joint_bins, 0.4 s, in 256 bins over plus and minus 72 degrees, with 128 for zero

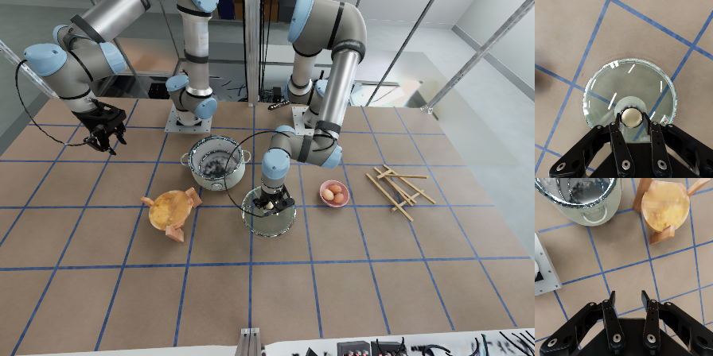R joints 50 -105 120 -111 -87 -114, 402 -510 224, 10 -3 -99, 96 -26 10, 56. L joints -106 -118 -93 -58 90 -45, 573 68 79, 0 0 -100, 47 -88 0, 48. Camera 870 11 807, -50 6 -86, 3 100 6

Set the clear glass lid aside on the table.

128 128 128 128 128 128 161 128 126 127 131 128 128 21
